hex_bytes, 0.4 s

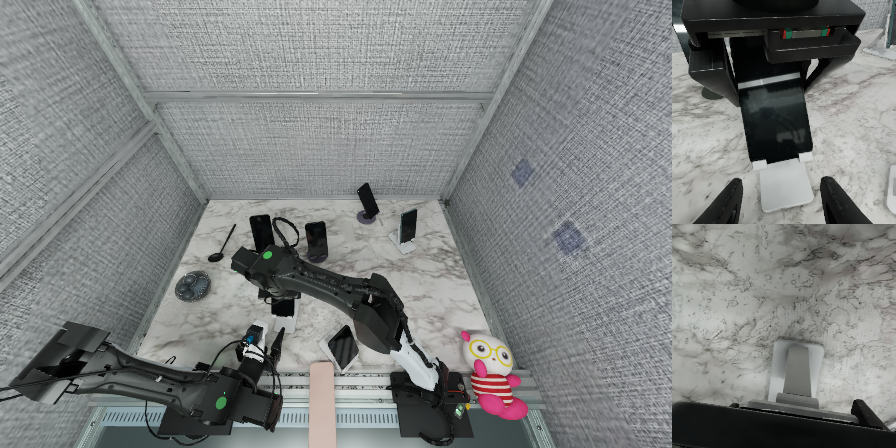R -162 673 286, -6 97 22, 100 6 4, 72. L -178 675 177, 24 31 92, 96 3 -26, 52. Camera 791, 0 77 63, 100 0 0

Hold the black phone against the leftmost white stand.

81182B7F17D080281B0FC6699617FA6E56BC6CD426
